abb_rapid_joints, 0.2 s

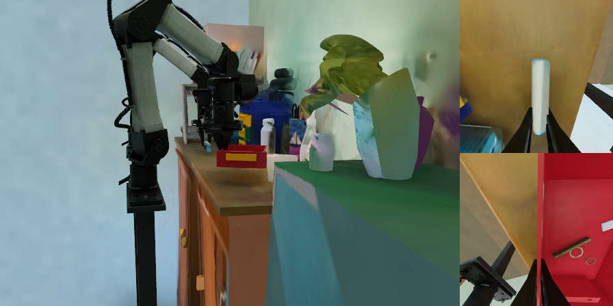R joints 22 83 54 -59 -2 -44, 218 -214 70, 2 4 -100, 92 -39 1, 5. L joints -22 94 57 -51 4 71, 255 195 39, 1 -8 -100, -100 4 -2, 19. Camera -33 -1180 249, 26 95 -17, 96 -27 1
T_ROB_R: MoveAbsJ [22.5,82.7,54.1,-59.3,-1.7,-44.2], vmax, fine, tool0;
T_ROB_R: g_MoveTo 4.9;
T_ROB_L: MoveAbsJ [-21.6,93.5,56.9,-50.9,4.2,70.7], vmax, fine, tool0;
T_ROB_L: g_MoveTo 18.9;

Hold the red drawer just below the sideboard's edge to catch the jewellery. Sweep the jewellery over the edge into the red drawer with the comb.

T_ROB_R: MoveAbsJ [20.3,86.8,51.6,-52.1,-5.6,-48.8], vmax, fine, tool0;
T_ROB_R: g_MoveTo 0.0;
T_ROB_L: MoveAbsJ [-21.0,95.2,55.6,-47.4,5.2,72.2], vmax, fine, tool0;
T_ROB_L: g_MoveTo 14.7;
